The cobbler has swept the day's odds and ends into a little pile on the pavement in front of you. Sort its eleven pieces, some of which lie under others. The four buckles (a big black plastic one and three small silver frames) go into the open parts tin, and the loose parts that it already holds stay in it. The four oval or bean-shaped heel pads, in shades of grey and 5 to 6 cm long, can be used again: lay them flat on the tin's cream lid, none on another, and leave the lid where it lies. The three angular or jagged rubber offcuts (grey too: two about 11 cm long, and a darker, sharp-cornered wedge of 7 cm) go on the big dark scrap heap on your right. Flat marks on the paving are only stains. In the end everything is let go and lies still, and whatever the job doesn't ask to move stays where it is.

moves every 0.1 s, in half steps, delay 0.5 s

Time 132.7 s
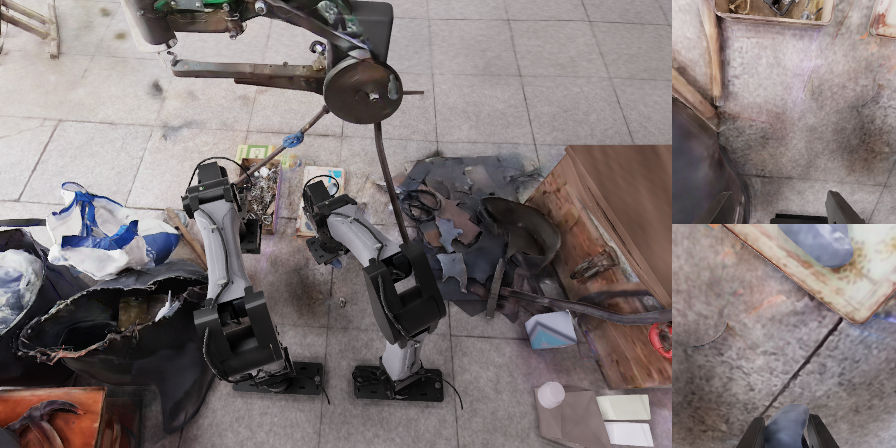C562 R506730344496600508586500550028 L456705334501600508600499505059

R502508582508536506490
R506510580506538506490
R509512572504540506490
R511512572504538506490
R515526559502534504490
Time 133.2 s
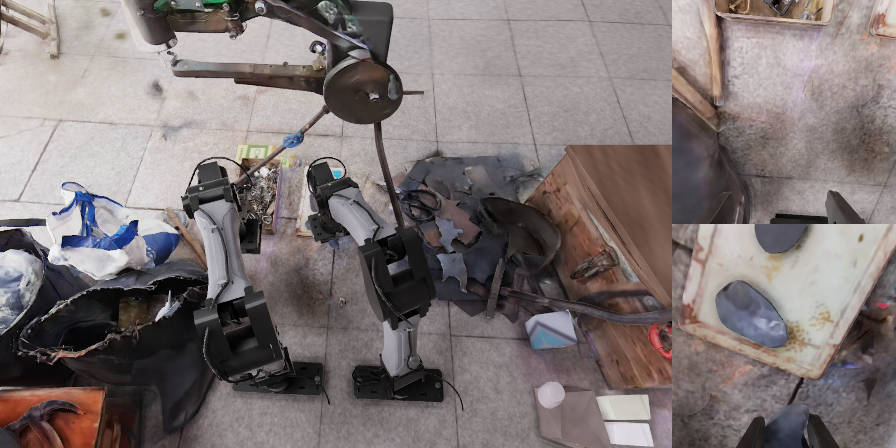C562 R505730358494599514595502531028 L456705334501600508600499505059

R514538547500528502490
R512544539498524500490
R512544535498520500490
R511536531500518500490
R513534525502514500490
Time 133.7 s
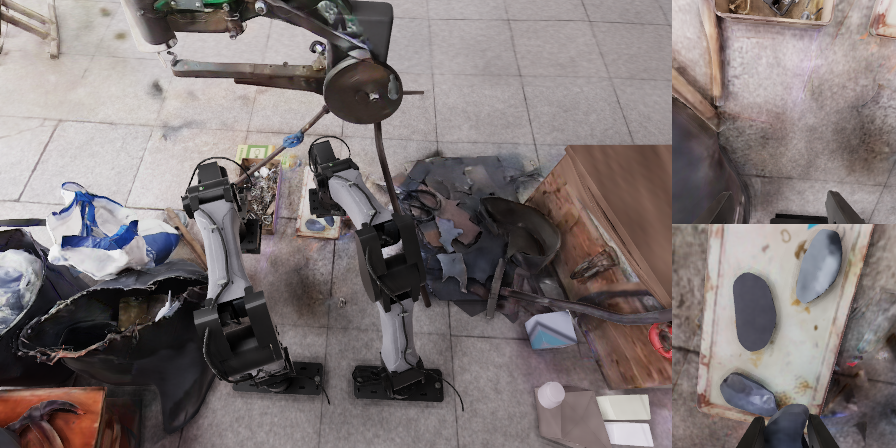C562 R504727373492597522599506511028 L456705334501600508600499505059

R511536522502512498490
R511540522504510498490
R509544522504508498490
R509540522504506498490
R511538518502506498490
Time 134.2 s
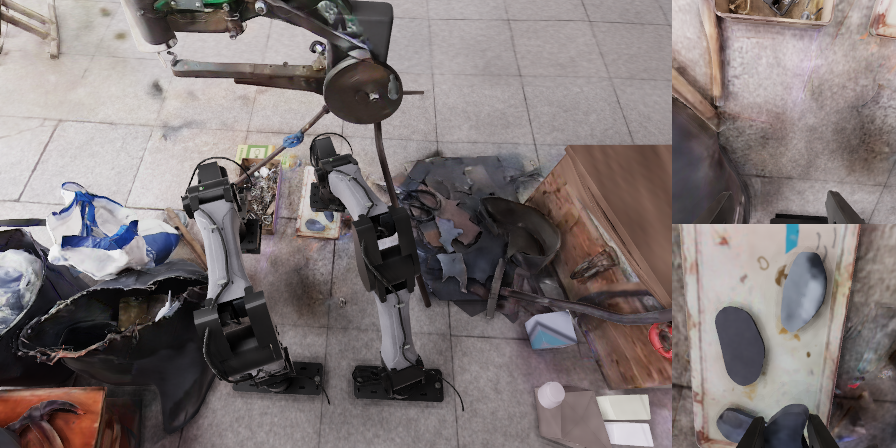C562 R504731378492597521600508500028 L456705334501600508600499505059

R511536514502506498514
R513532513502506498508
R513532513502506498506
R513532513502506496500
R513532513502506496500
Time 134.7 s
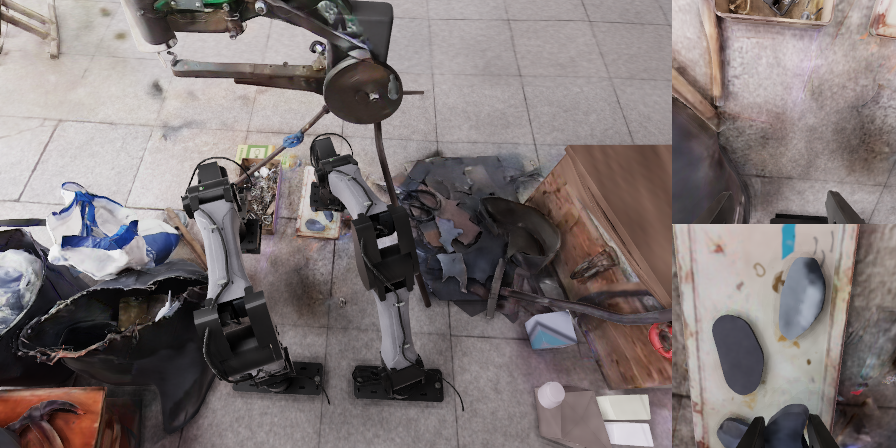C562 R504732379492597522600508498028 L456705334501600508600499505059

R513532513
R510530510
R510524504
R508512502
R506502502
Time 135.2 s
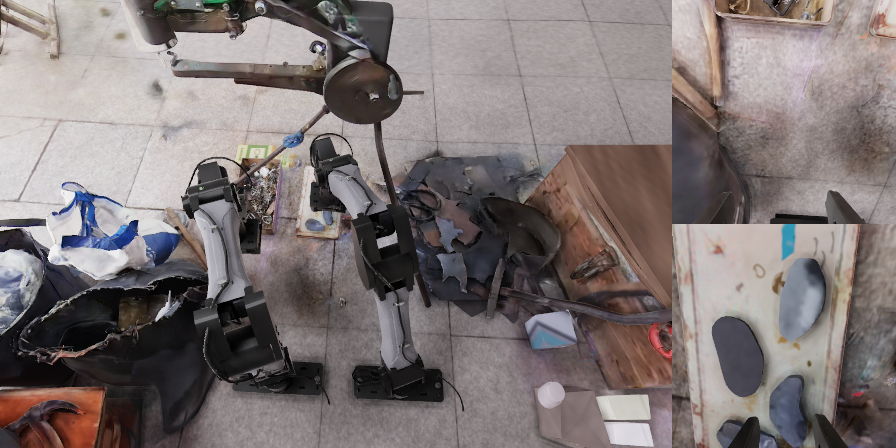C562 R504732379492597522600509498035 L456705334501600508600499505059

R504498504
R504500502
hold
hold
R502488496
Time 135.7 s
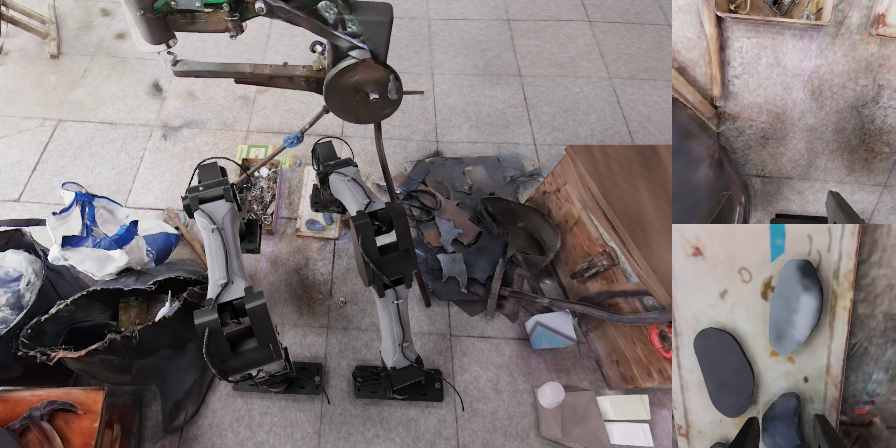C562 R505736380492597522600509496035 L456705334501600508600499505059

R502474494
R507452476
R510430457500498498500
R510428459
R513416445504498498510 L508504498500496500500
